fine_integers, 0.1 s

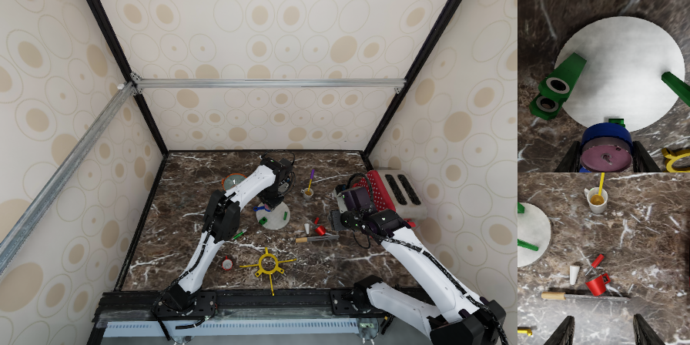R 245 -235 176, 53 7 -85, 13 -99 0, 52. L 351 5 84, -1 1 -100, -76 -65 0, 42. Camera -120 66 885, 63 -2 -77, -2 -100 1
24532,-23468,17576,-29779,-1931,-8603,5161,35083,525,8375,-28496,13032,265,4233

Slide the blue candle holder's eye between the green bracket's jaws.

24512,-23477,17582,-29792,-1930,-8580,5040,35645,-1495,7081,-28991,12041,-295,3590
